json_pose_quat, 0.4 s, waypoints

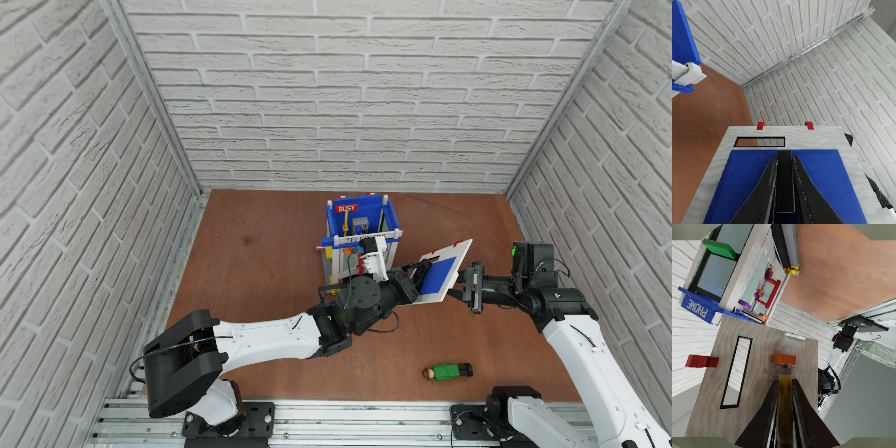R 221 -152 264, 29 89 -35, -89 12 -43, 12. L 239 -110 302, 63 -77 0, -35 -29 89, 14. Camera -121 68 897, 62 0 -78, 1 -100 1
{"right": {"position": [0.221, -0.152, 0.264], "rotation": [0.529, -0.627, 0.529, 0.217], "gripper": 0.012}, "left": {"position": [0.239, -0.110, 0.302], "rotation": [0.592, 0.702, 0.075, 0.389], "gripper": 0.014}}

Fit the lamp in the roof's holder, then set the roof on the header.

{"right": {"position": [0.220, -0.150, 0.264], "rotation": [0.500, -0.634, 0.550, 0.214], "gripper": 0.000}, "left": {"gripper": 0.000}}
